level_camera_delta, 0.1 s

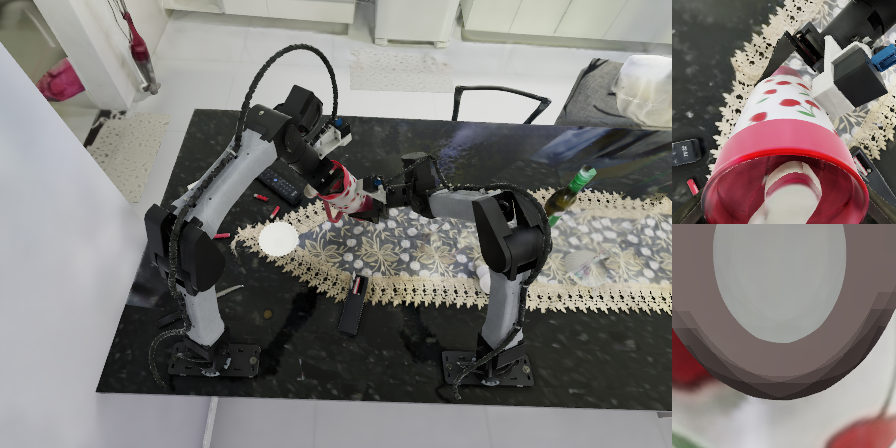R 59 790 564, -93 35 12, 2 -28 96, 77. L -9 654 528, 45 86 22, 62 -13 -77, 88. Camera 892, 1 85 53, 100 -2 0

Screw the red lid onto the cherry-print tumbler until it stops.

R498498500502498501459 L500500502502504501497
